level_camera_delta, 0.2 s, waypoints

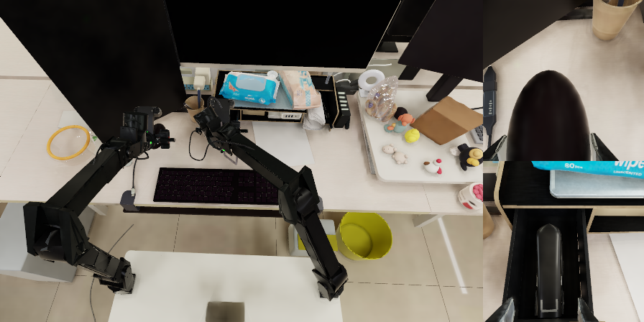R -57 762 586, 6 65 76, 100 0 -7, 43. L -287 748 533, 2 71 70, 100 1 -4, 58. Camera 980, 0 86 50, 100 0 0

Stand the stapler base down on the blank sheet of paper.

R498506511494498500499 L500500500500500500478
